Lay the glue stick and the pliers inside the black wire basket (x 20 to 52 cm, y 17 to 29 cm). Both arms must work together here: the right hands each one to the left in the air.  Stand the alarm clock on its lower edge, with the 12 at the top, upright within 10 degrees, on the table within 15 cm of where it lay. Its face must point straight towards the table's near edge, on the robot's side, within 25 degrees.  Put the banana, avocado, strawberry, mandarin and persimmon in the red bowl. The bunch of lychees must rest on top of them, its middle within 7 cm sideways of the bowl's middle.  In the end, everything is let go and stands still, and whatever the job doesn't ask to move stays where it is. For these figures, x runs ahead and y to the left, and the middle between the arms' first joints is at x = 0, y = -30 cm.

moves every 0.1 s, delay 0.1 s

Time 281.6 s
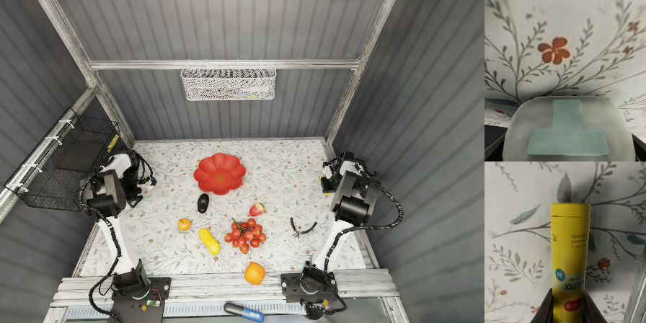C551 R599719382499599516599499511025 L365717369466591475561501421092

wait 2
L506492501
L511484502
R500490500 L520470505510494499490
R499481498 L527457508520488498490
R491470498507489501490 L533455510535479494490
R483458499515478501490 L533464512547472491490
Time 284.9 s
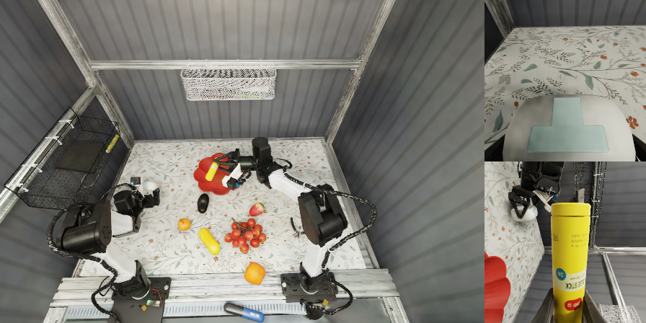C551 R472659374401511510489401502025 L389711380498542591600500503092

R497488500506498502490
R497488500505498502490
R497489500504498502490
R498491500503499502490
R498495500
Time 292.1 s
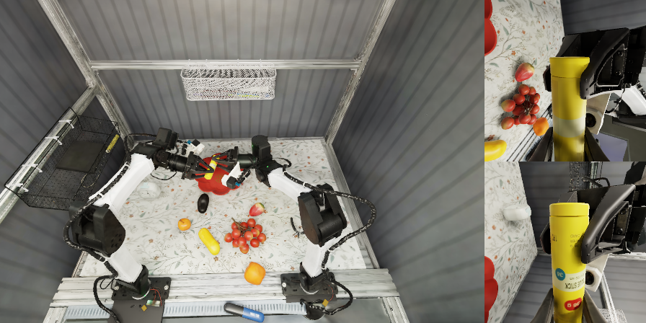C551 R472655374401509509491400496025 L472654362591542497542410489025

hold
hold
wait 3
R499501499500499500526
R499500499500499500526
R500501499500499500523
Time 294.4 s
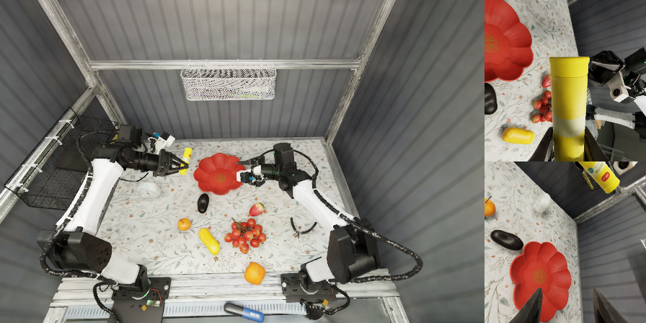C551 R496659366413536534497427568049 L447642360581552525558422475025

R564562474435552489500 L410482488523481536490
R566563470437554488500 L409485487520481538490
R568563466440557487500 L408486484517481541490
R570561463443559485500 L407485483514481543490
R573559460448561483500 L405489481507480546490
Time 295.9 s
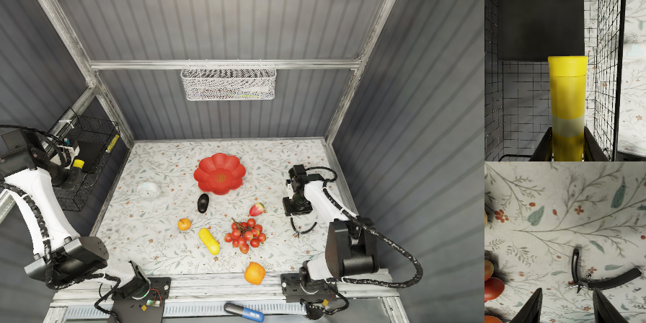C551 R549703345497600504599503516049 L357646346471589535595530503025

R509505486494503496500 L479525488483495499490
R507505488495502497500 L487511486490496502490
R505503491496501498500 L490504488494496503490
R503502495 L490503491495496504490
R501501498 L490502492495496504490
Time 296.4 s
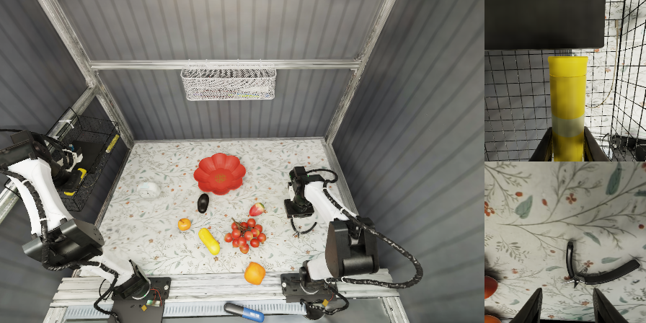C551 R551704343500600500599500513049 L353653345475595521597525500025

L490502492495496504490
L490502492496496504490
L491502494497496503490
L493502496497497502490
L496502498
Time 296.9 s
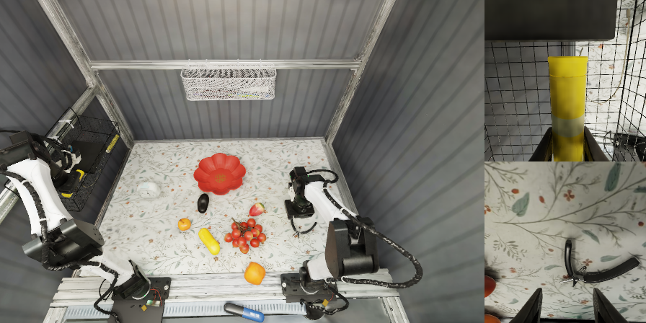C551 R551704342500600499599500513049 L352653343473594518596528501025

L498502500
hold
hold
hold
L502499501
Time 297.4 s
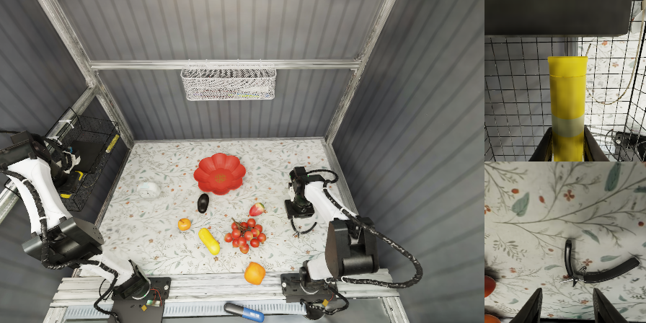C551 R551704342500600499599500513049 L351654343472595516596528501025

L502499501
hold
hold
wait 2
R500514501500501500492 L500499500501501500518
R499528502500502500492 L500499500501500500518
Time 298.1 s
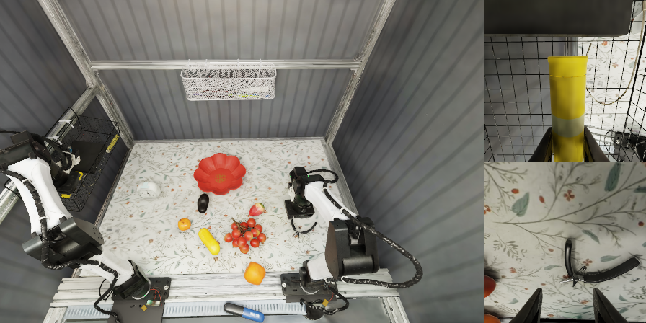C551 R551704342500600498599500513048 L351654343472595516596528502026

R499537503500502500495 L500499500501501501516
R499536507503502500500
R499526512505502501500 L505483501506500505500
R499519513506501501500 L509467501511500509500
R498510513506501501500 L514450503525498511500
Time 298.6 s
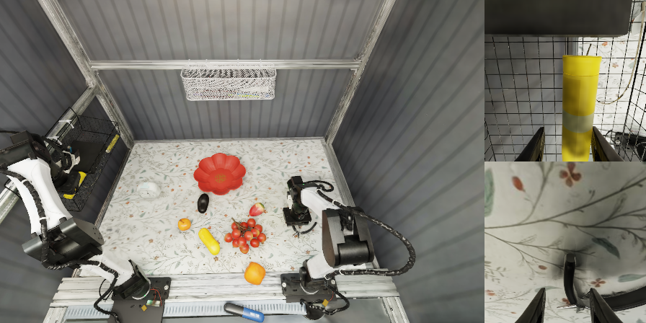C551 R551718340501600494599500511043 L351653343471594518596529502042

R499505510505501500500 L517439505537496513500
R499501508504501500500 L528439510541494501500
R499500506 L538445518540495487500
R500499504 L553458532534496467500
R500499503 L566470539530498453500
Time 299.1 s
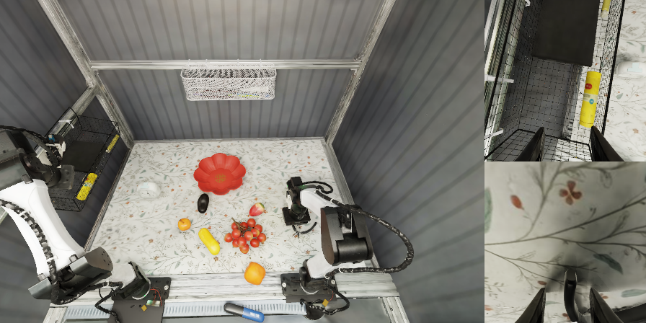C551 R551720342500600498599500511043 L362631343463577552593530521042

R500499502 L582485539522499441500
L592496535515501433500
L596502534505501430500
L595505533498501429500
L593507534486500433500
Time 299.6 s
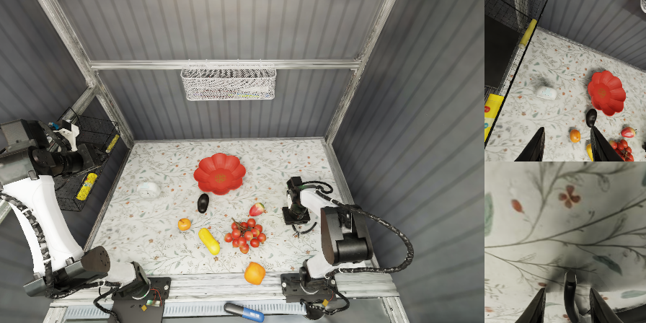C551 R551720342500600498599500510043 L393625357514570570589460521042

L590508535478500436500
L588507535470500442500
L586509534464500446500
L584509532459501453500
L583505531458501458500
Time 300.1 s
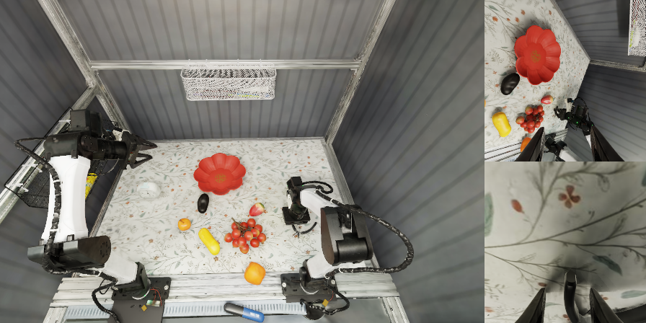C551 R551720342500600498599500510043 L429631369564561546545421542042

L577500527460501465500
L572499523461502470500
L559495518466502477500
L549494515469502483500
L530496506477501489500
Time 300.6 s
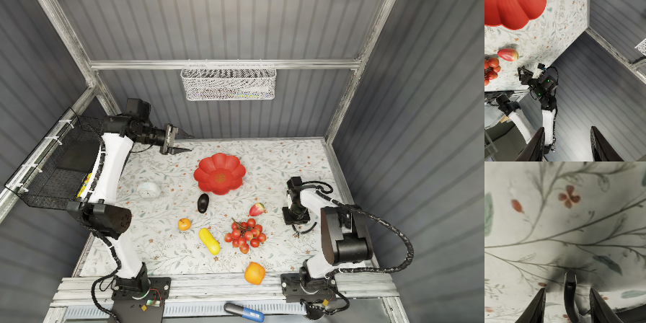C551 R551720342500600498599500510043 L458632380585549519520436574042

L515499499483500493500
L505503493487500495500
L502501495492500496500
L502502496494501497500
L502501496495501497500
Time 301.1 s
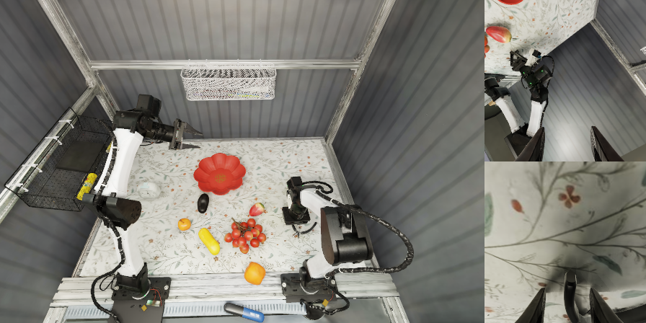C551 R551720342500600498599500510043 L463631381588546512516446583042

L502500497497501498500
L501500498
hold
hold
hold
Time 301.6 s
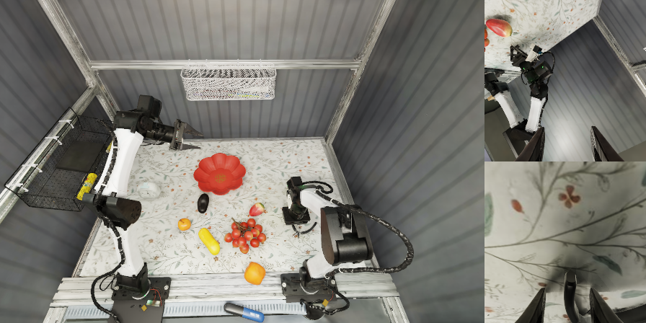C551 R551720342500600498599500510043 L464631380589544510516449584042

hold
hold
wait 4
R500500500500499500460
R500500500500499500460 L500502501
R500500500500500500479 L500502501
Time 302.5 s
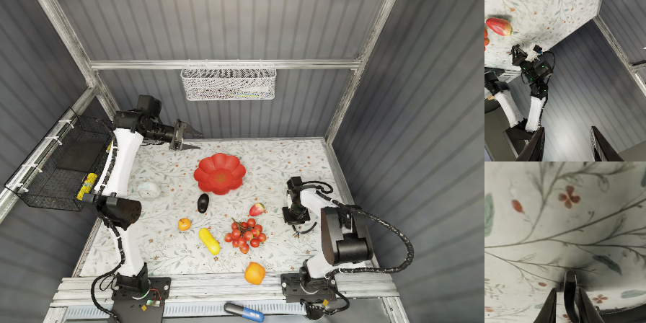C551 R551719342501600499599500510016 L464631380589544510516449584042

R500500501500500500491 L500502501
R500500500500500500491 L500502501
R500500500500500500491 L500502501
L500502501
L500502501
L500502501
L500502501
R500490500 L500502501
R500480500
R490466506512486507491
R481458510524473514491
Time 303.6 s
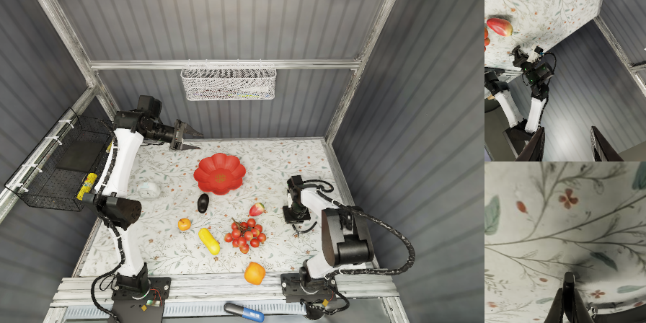C551 R551716343500600501599500511010 L464631380589544510516449585042

R467455513534460518491
R455460514538452519491
R445464520542448517491
R439464526546446515491
R434459531551446512491
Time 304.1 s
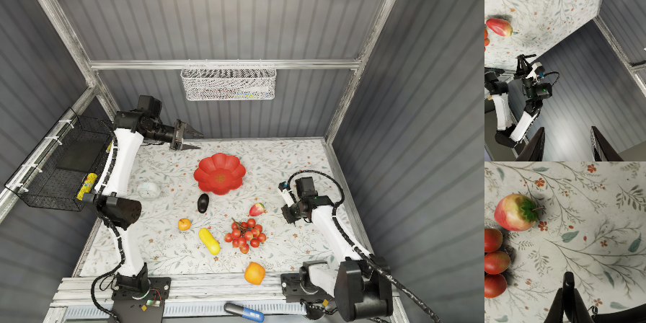C551 R540699346473589537584503555010 L464631380589544510516449584042

R430454533556446511491
R429449534559449509491
R430446534562451509491
R431444533564455507491
R433444530564458507491
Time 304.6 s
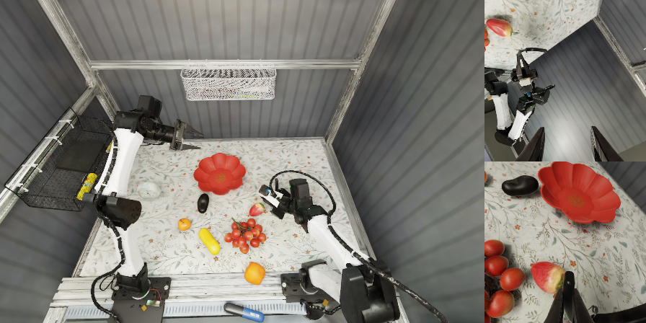C551 R518688354437557553540465585010 L464631380589544510516449584042

R434441526567461507491
R435437524570463507491
R433431524574465508491
R431422524579466509491
R433418522579469511491
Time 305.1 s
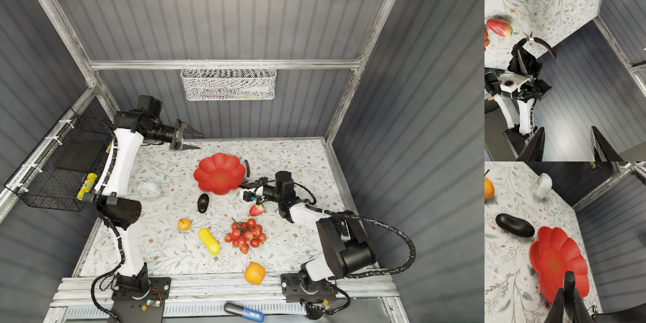C551 R495680365412521542507417556010 L464631380589544510516449584042

R437423516577472511491
R448435508567478510491
R456447503558482509491
R473466497539489506491
R486481494525493504491
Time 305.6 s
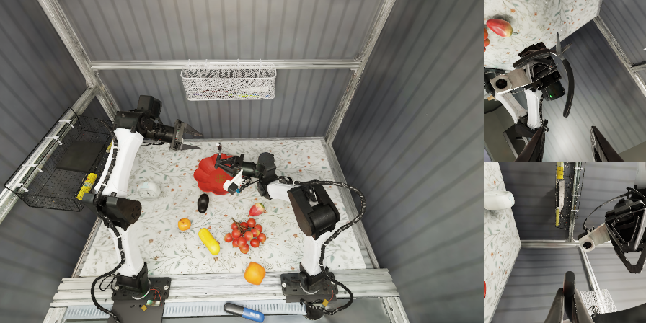C551 R473659376402488515510402485010 L464631380589544510516449584042

R496493493513497503491
R497497496508498502491
R497499498506499502491
R497500498505499502491
R497500499503499501491
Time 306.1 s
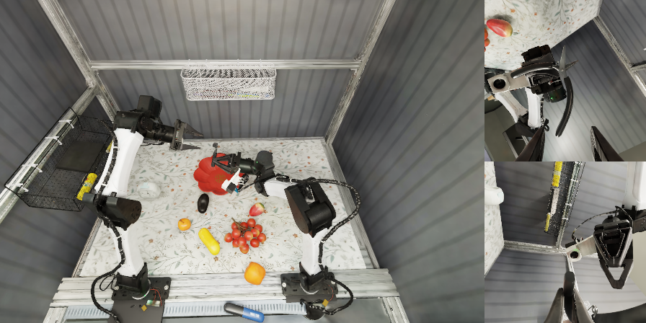C551 R471656375402484510513405472010 L464631380589544510516449584042

R498499499
R499497499
R500497500
hold
hold
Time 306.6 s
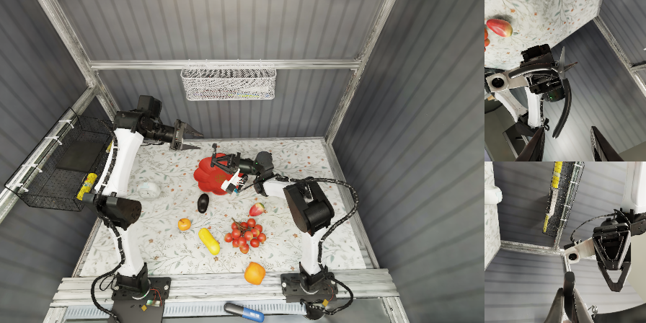C551 R471656375402483508514406469009 L464631380589544510516449584042

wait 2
L511505501
L523511501
L531512502
L534501500505500499500
L527487501509499497500
L519483502509498497500
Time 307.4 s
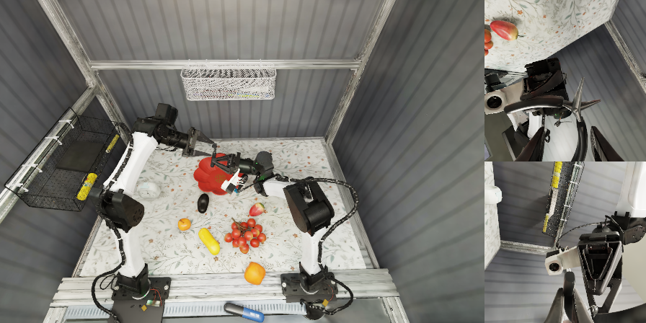C551 R471656375402483508514406469009 L473643382588547505519455587042

L510481501507497497500
L504481500506497498500
L501481497505498498500
L500480495505499498500
L500480494505499498500
